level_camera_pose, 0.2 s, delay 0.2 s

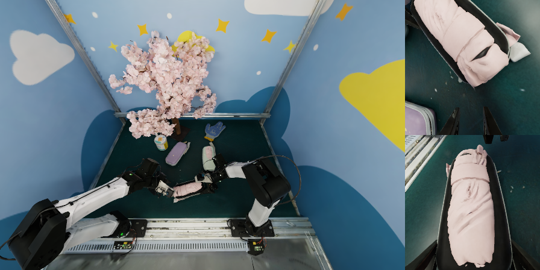R 1 776 252, -77 60 -22, -25 3 97, 80. L -178 743 248, 49 85 18, -44 43 -79, 26. Camera 803, 1 78 63, 100 -2 0
R500694313423560478475503597080 L456686312549585518456543421026

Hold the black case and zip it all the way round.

R501696313426564480475502597040 L458685315552584514436550441028
